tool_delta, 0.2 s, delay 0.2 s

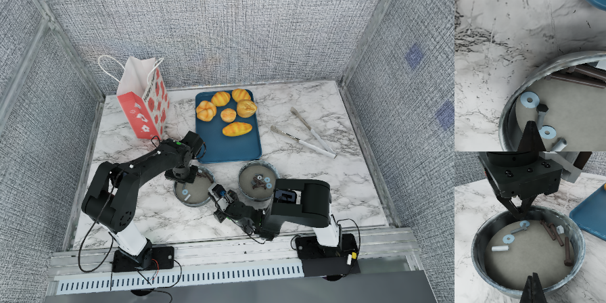R -79 885 330, -73 29 62, 66 3 75, 0. L -190 892 400, -15 98 10, 96 17 -22, 0. Camera 935, -2 87 50, 100 2 0

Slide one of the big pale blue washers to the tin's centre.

R484504497499494497500 L508501523493497543500
